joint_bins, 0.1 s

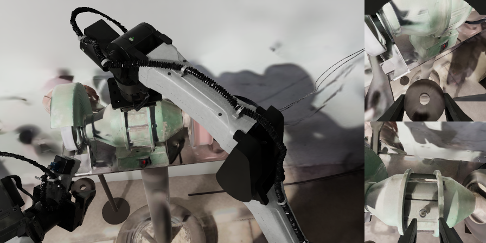R joints 39 127 139 -82 17 35, 410 45 228, 43 -3 -90, 1 -100 3, 28. L joints 22 61 26 -18 44 42, 273 203 118, 67 -48 -57, -58 -81 1, 53. Camera -74 43 765, 60 -12 -79, -20 -98 0

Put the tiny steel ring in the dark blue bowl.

128 130 131 126 128 128 74 128 128 128 128 128 128 35
